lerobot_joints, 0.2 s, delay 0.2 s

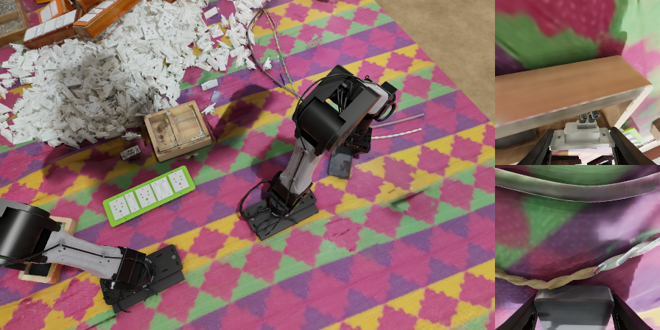R joints -74 97 54 -48 1 -31, 73 -459 19, -2 1 -100, -68 -74 0, 69. L joints 54 105 65 -68 17 1, 184 367 45, 5 -40 -91, 81 -52 28, 57. Camera -197 4 864, 38 -19 -91, -45 -90 1
{"right_j1.pos": -73.8, "right_j2.pos": 97.2, "right_j3.pos": 53.9, "right_j4.pos": -47.8, "right_j5.pos": 1.0, "right_j6.pos": -31.5, "right_grip.pos": 73, "left_j1.pos": 53.5, "left_j2.pos": 104.8, "left_j3.pos": 65.2, "left_j4.pos": -68.0, "left_j5.pos": 16.7, "left_j6.pos": 1.0, "left_grip.pos": 60}

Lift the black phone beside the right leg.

{"right_j1.pos": -73.8, "right_j2.pos": 96.9, "right_j3.pos": 54.3, "right_j4.pos": -48.5, "right_j5.pos": 1.0, "right_j6.pos": -31.5, "right_grip.pos": 52, "left_j1.pos": 53.8, "left_j2.pos": 104.6, "left_j3.pos": 65.4, "left_j4.pos": -68.6, "left_j5.pos": 17.2, "left_j6.pos": 1.4, "left_grip.pos": 74}
